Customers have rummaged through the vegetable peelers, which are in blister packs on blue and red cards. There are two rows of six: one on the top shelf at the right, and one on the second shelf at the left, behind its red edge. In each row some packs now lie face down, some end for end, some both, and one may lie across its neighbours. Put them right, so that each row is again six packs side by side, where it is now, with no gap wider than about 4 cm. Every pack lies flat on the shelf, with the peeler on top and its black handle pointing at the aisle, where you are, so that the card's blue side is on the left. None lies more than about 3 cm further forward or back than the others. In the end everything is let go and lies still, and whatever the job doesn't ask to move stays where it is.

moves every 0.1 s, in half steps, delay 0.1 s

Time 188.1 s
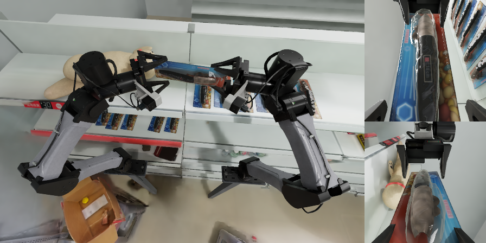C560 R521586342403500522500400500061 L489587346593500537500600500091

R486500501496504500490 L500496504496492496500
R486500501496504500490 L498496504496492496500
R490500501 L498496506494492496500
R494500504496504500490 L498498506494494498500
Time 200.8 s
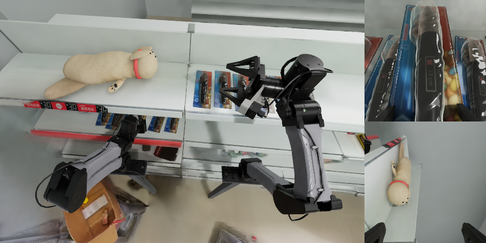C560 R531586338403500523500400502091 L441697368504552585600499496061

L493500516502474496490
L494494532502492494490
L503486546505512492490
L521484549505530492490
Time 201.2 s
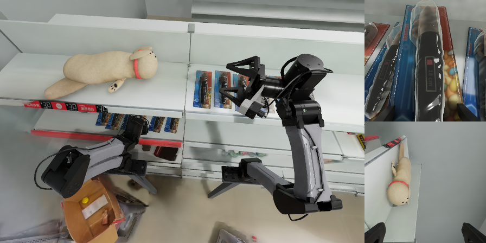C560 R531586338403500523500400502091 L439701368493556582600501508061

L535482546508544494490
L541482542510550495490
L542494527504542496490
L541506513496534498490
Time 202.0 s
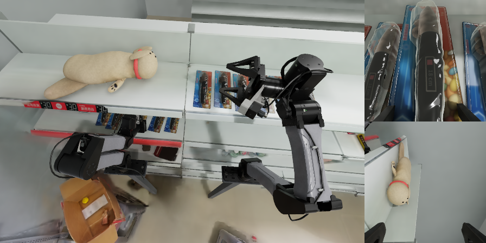C560 R531586338403500523500400502091 L439706372507561579600499491061

L518508505492512499490
L518510505492510499490
L518508505492510499490
L516508505492510499490
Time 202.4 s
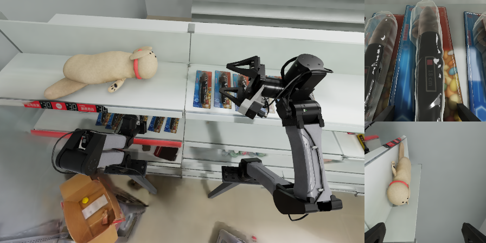C560 R531586338403500523500400502091 L439708371507564577600499491061

L519502509494510498490
L519498509496510498490
L519498509496510498490
L518498507496510498490
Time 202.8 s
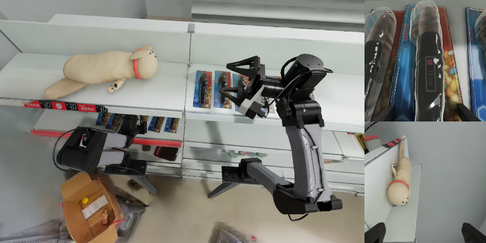C560 R531586338403500523500400502091 L439709371507565576600500491061

L516500507496510498490
L514500503496508498490
L510506497494506500490
L506508496496504500490
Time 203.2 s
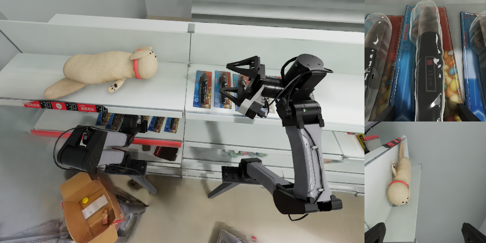C560 R531586338403500523500400502091 L441708372510565576599499488061

L502504496
hold
hold
hold
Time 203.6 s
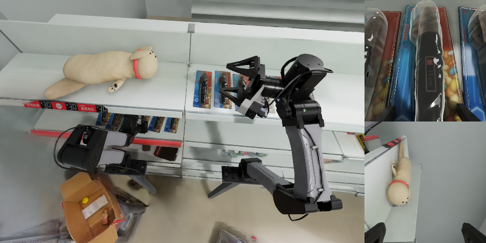C560 R531586338403500523500400502091 L441709372511566574599499487061

hold
L500498500500500500516
L500498500500500500516
L500498502500500500515
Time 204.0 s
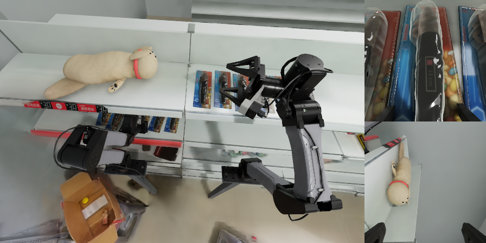C560 R531586338403500523500400502091 L441709372511566574599499487068

hold
hold
hold
L500474494510494499500
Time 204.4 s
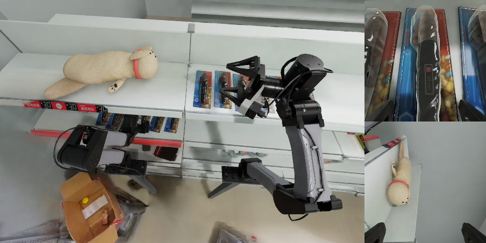C560 R531586338403500523500400502091 L441709372511566574599499487076

L497450488518490499500
L495432484526484496500
L484446473520478499500
L471498450498472504500
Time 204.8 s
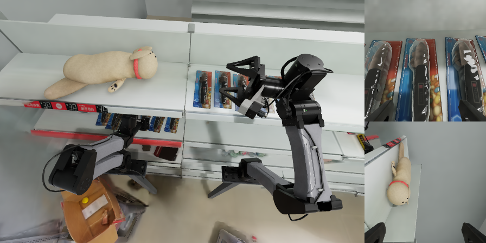C560 R531586338403500523500400502091 L444695373514552584599497486076

L462538436482466507500
L458550435477472509500
L454546439479478509500
L457536455483484509500
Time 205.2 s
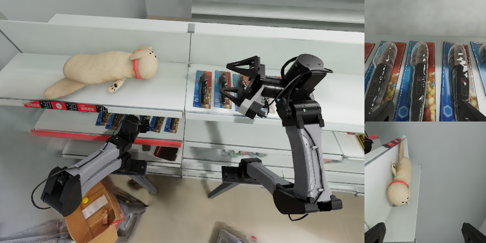C560 R531586338403500523500400502091 L444692367509550586600496492076

L467516460489492509500
L478500461492498506500
L482494471494500504500
L489494483
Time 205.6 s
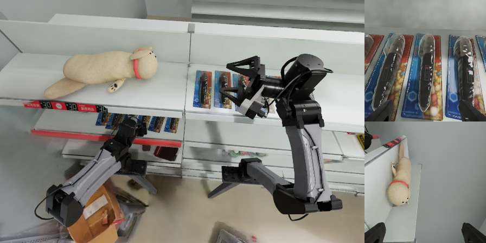C560 R531586338403500523500400502091 L441689361508549587600495494076

L491512489490498507500
L494518492490498507500
L494512496494498504500
L496506498
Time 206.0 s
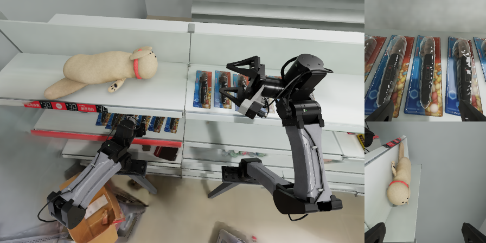C560 R531586338403500523500400502091 L440690360507552585600497494076

L496504498
L496502500
hold
hold
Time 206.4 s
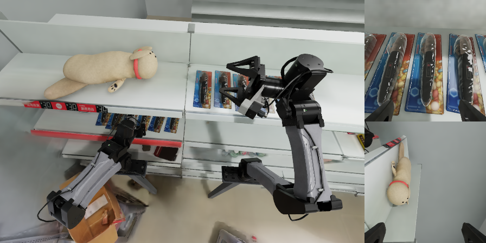C560 R531586338403500523500400502091 L440691360506553584600497494076

L498496502
L498496502
L498496502
hold
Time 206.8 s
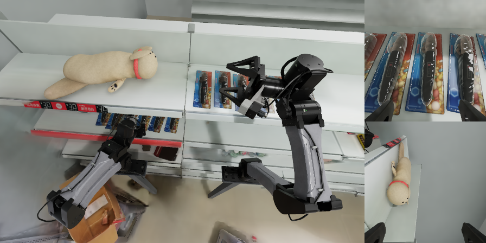C560 R531586338403500523500400502091 L440691360506553584600498495076

hold
hold
hold
hold
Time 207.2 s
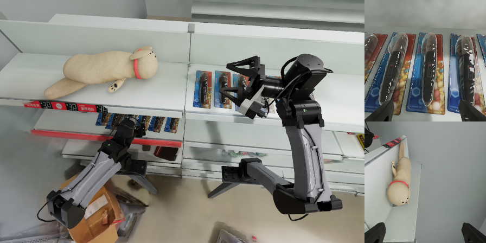C560 R531586338403500523500400502091 L440691360505553585600498495076

hold
hold
hold
hold
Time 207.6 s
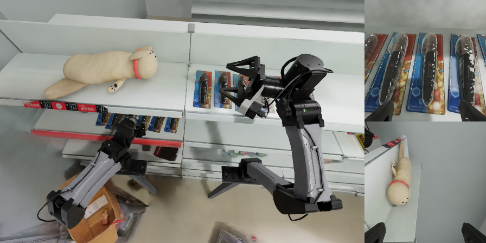C560 R531586338403500523500400502091 L440691360505553585600498495076

hold
hold
hold
hold
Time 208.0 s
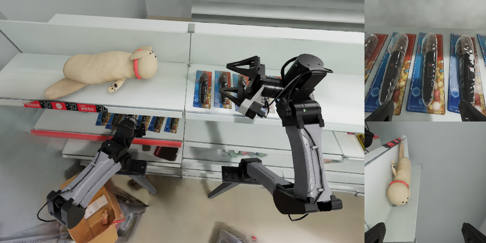C560 R531586338403500523500400502091 L440691360505553585600498495076

hold
hold
hold
hold
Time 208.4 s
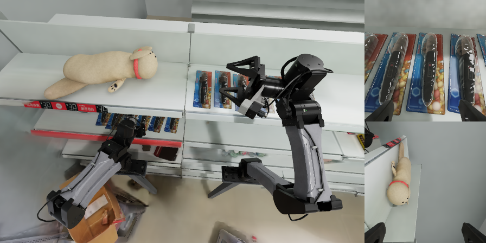C560 R531586338403500523500400502091 L440691360505553585600498495076

done
